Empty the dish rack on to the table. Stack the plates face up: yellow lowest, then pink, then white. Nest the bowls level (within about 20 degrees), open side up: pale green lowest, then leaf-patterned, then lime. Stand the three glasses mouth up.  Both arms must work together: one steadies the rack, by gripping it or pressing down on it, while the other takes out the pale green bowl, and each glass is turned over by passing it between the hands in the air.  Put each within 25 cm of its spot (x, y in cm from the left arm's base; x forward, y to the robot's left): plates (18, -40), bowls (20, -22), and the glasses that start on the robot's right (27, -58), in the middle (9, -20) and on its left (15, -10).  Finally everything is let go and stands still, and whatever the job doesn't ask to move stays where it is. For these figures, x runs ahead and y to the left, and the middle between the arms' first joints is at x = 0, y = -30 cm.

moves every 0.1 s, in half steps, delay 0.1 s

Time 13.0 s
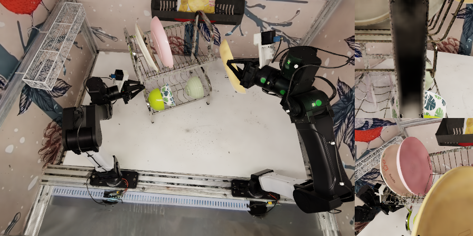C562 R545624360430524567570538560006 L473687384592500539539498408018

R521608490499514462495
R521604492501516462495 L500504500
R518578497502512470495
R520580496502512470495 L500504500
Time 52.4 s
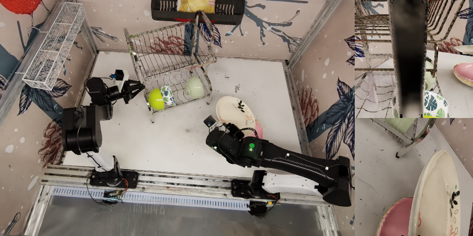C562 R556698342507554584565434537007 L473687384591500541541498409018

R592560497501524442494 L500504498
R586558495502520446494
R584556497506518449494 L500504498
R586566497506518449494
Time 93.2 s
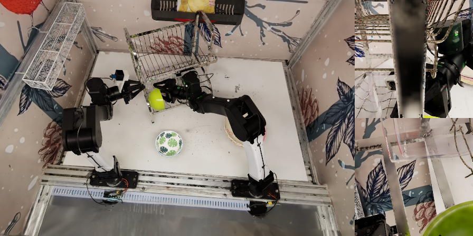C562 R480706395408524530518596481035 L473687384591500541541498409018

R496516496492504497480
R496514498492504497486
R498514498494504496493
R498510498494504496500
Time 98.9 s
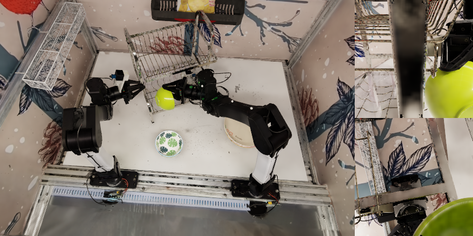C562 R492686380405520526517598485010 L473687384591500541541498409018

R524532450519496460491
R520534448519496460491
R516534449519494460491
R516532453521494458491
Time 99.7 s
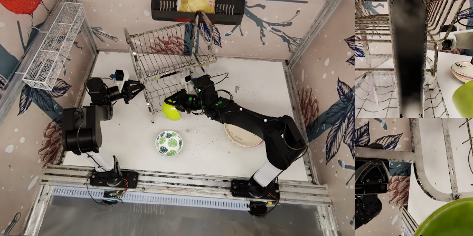C562 R495692366415545527549587510010 L473687384591500541541498409018

R521532460528494448491
R521524462530494448491
R521512462532496449491
R521504464532496453491
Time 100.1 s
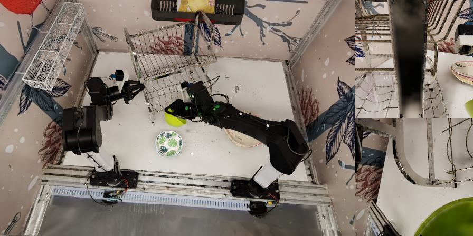C562 R495698358426560529567570524010 L473687384591500541541498409018

R525500466533496455491
R528500468531498455491
R530502468531498455491
R529500466529498458491
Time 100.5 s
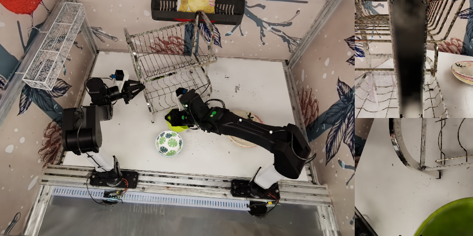C562 R496700352435568535576554535010 L473687384591500541541498409018

R531500463529500458491
R535500461529500460491
R537502459529502460491
R541506459529502460491
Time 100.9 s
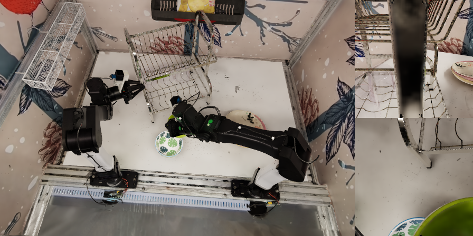C562 R496701343446573541582535546010 L473687384591500541541498409018

R547512458529502458491
R553520460529504456491
R552520478521506464491
R553518482519508466491
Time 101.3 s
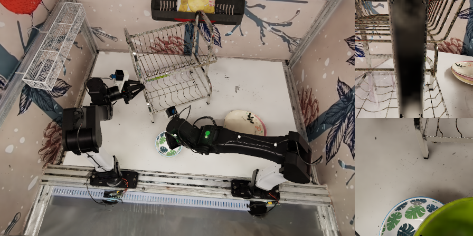C562 R498702333455575549583515553010 L473687384591500541541498409018

R551516484518508469491
R549512480518506471491
R543512485514506475491
R543510491512508477491
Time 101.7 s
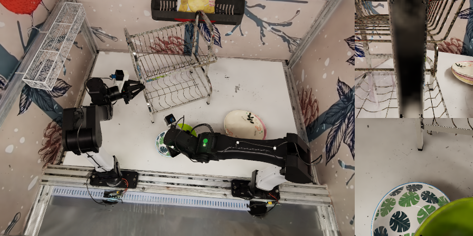C562 R500704330460575553584505555010 L473687384591500541541498409018

R544508497512508479491
R542510493512508479491
R542510493512508479491
R542510493512508479491
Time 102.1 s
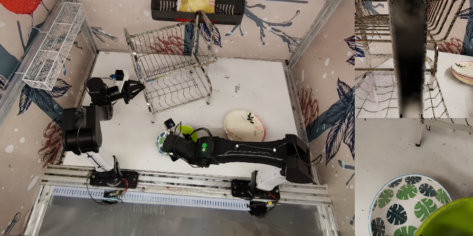C562 R501704327464574556583498556010 L473687384591500541541498409018

R542510493512508477491
R542510499510508479491
R538510503509510481491
R537508509507510483491
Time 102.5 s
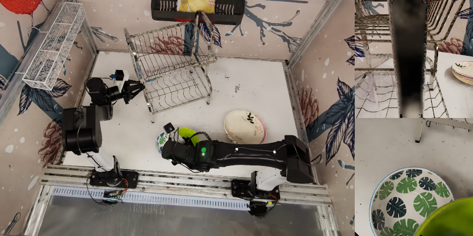C562 R502705325466574558583494556010 L473687384591500541541498409018

R535508509507510485491
R533508509507508485491
R531508510505508488491
R529508506505506488491
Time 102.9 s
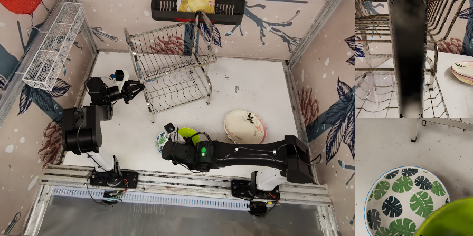C562 R503705325469574560583491554010 L473687384591500541541498409018

R522506504503506490491
R516506503502504494491
R508504501
hold
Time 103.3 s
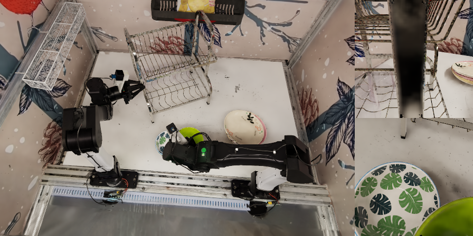C562 R506706326473574561584487552010 L473687384591500541541498409018

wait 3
R472492502
R446484506
R419480512502498502491
R407480513
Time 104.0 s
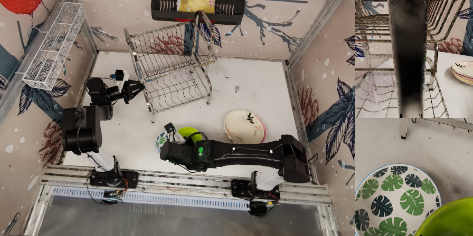C562 R501705327474574561585487552010 L473687384591500541541498409018

R413492513
R421502512
R435518509
R446530508502498500491
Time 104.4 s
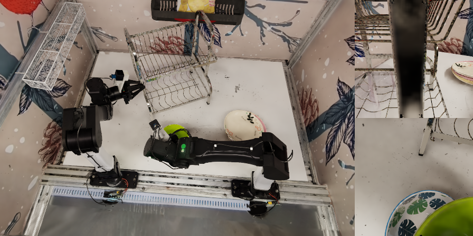C562 R489705329473574562585488552010 L473687384591500541541498409018

R464542505
R470548504
R478542504504498506491
R484540503
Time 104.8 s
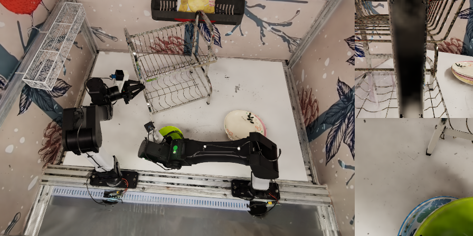C562 R486712329474574562585487552010 L473687384591500541541498409018

R484534503
R482530501
R484528501
R486530501
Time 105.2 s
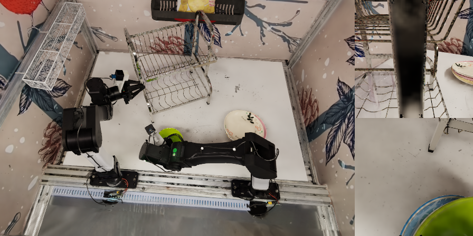C562 R486716330473573562585487551010 L473687384591500541541498409018

R488522501500498500514
R488516501500498500511
R488510501500498500509
R488512499
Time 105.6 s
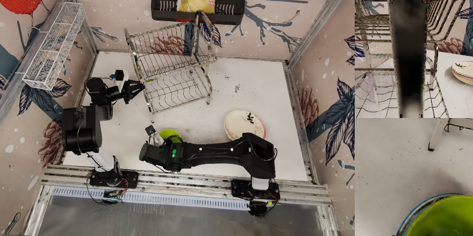C562 R486717330474573563585487551021 L473687384591500541541498409018

R486512497
R486512497
R493502492
R501490488
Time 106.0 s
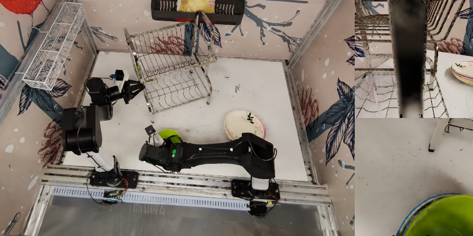C562 R485717330473572564585487551021 L473687384591500541541498409018

R508476477
R515464467
R529452482502496504516
R540442503507496511516
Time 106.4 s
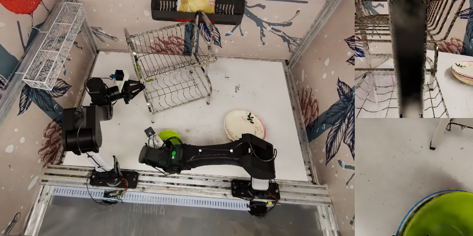C562 R486716327473573563584485552027 L473687384591500541541498409018

R553446536511496515525
R555452562513498517517
R546460573514498519509
R536464575516496519518
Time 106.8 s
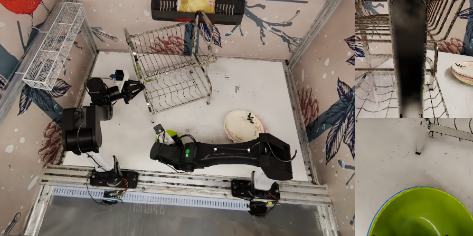C562 R496712335470568567585487551052 L473687384591500541541498409018

R528466572514492521517
R522466575514492521509
R510468553512492519500
R508466554514490521517
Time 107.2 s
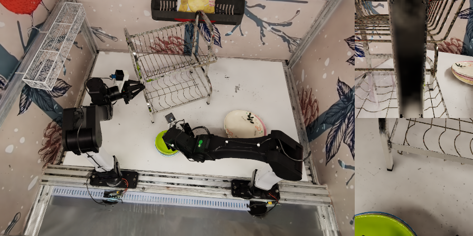C562 R503711347469562572587487549069 L473687384591500541541498409018

R510468557514490521517
R517468565516492523509
R522464577518494525500
R518462575520492527500
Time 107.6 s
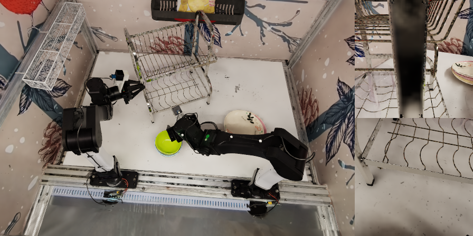C562 R509711358466556575587488548085 L473687384591500541541498409018

R518458575520492527500
R504456554518492523500
R504460554518492523500
R509468560520492521500
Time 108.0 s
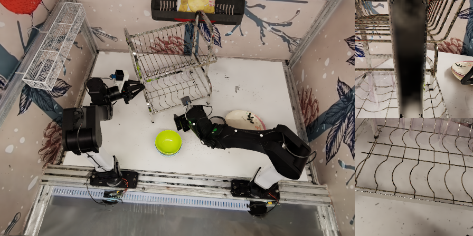C562 R514708369463548580589492546085 L473687384591500541541498409018

R518480571520494521500
R517484559515494517500
R512478557519492519500
R513470559522492520500
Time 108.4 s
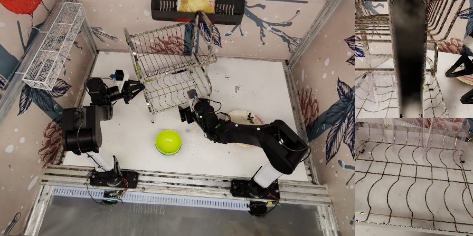C562 R519709380463541584590493543085 L473687384591500541541498409018

R515470565524494520500
R514472557521496518500
R508468546521494516500
R501464538521492516500
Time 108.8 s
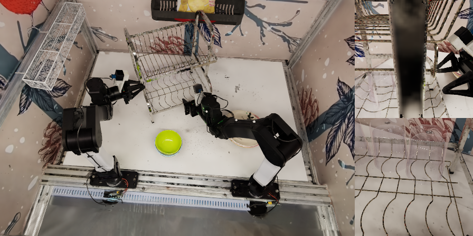C562 R525710390464534587591495540085 L473687384591500541541498409018

R499464534521492516500
R498464532519494515500
R498464528519494515500
R496460524517494515500
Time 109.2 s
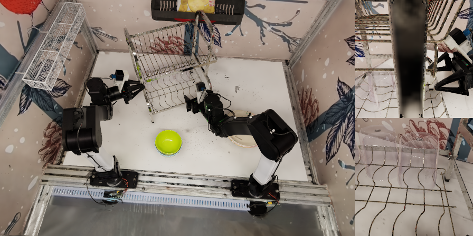C562 R526710394463529588592496540085 L473687384591500541541498409018

R496458522517494513500
R496460522517494513500
R496460522517494513500
R494462521515494511500
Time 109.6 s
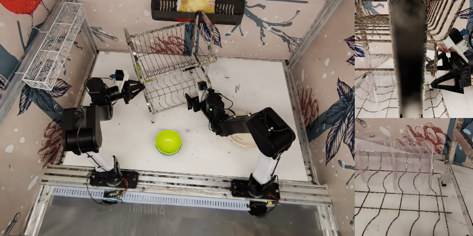C562 R527710396462525589592497539085 L473687384591500541541498409018

R491460517513494511500
R489458513513494509500
R489460509513494509500
R490464507511494507500
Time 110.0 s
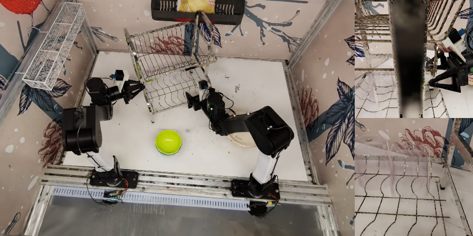C562 R528709397462523590592497539085 L473687384591500541541498409018

R490466507511494507500
R490468507509494507500
R492470507509494507500
R494478504506496506500
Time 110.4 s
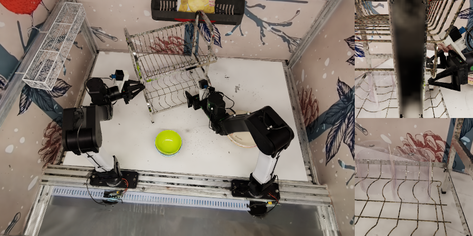C562 R527707398460520590591498541085 L473687384591500541541498409018

R496486500
R498494500
hold
hold
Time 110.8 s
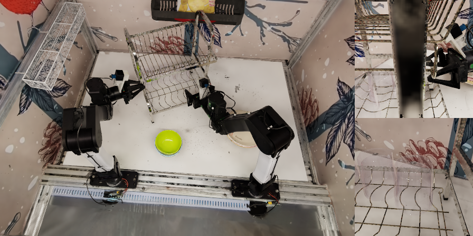C562 R526705398459518589591499542085 L473687384591500541541498409018

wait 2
R488506527
R476512552
R478518552
R478536554496500496500
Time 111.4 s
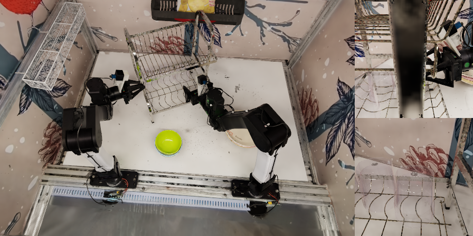C562 R523703405459514590591499542085 L473687384591500541541498409018

R476544558494500494500
R478540550494500494500
R478544548492498495500
R477548546490498495500
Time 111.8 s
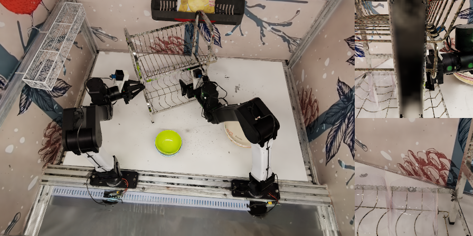C562 R519705413459513590591499542085 L473687384591500541541498409018

R483544535492498495500
R485548533489500493500
R486546529489500493500
R483540535492500495500
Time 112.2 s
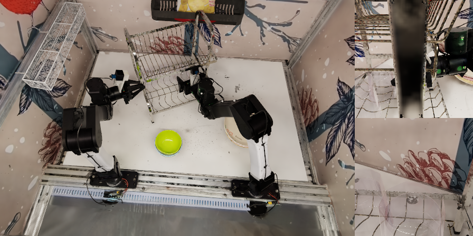C562 R516708420458513590591499542085 L473687384591500541541498409018

R490540523492500495500
R493540517489500493500
R495538514489500493500
R493532517490500495500
